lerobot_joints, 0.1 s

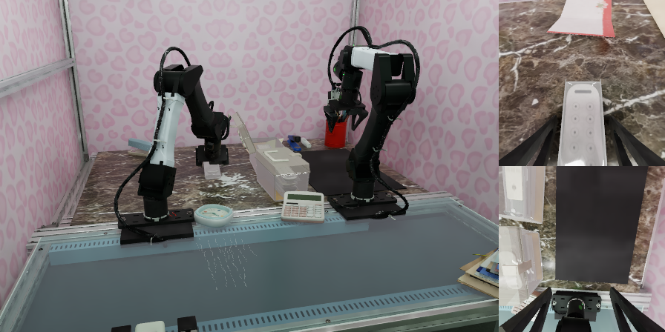R joints -3 61 64 -80 -1 -7, 189 -309 194, 23 2 -97, 7 -100 0, 80. L joints -32 115 59 6 -20 -21, 427 96 18, 69 -5 -72, -8 -100 -1, 71. Camera -1050 275 520, 92 -20 -32, -21 -98 0
{"right_j1.pos": -3.4, "right_j2.pos": 60.7, "right_j3.pos": 64.0, "right_j4.pos": -79.7, "right_j5.pos": -1.2, "right_j6.pos": -7.3, "right_grip.pos": 87, "left_j1.pos": -32.5, "left_j2.pos": 115.3, "left_j3.pos": 59.4, "left_j4.pos": 6.2, "left_j5.pos": -19.6, "left_j6.pos": -20.6, "left_grip.pos": 78}

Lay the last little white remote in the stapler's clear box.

{"right_j1.pos": -3.4, "right_j2.pos": 60.7, "right_j3.pos": 64.0, "right_j4.pos": -79.7, "right_j5.pos": -1.2, "right_j6.pos": -7.3, "right_grip.pos": 87, "left_j1.pos": -32.5, "left_j2.pos": 115.3, "left_j3.pos": 59.4, "left_j4.pos": 6.2, "left_j5.pos": -19.6, "left_j6.pos": -20.6, "left_grip.pos": 74}
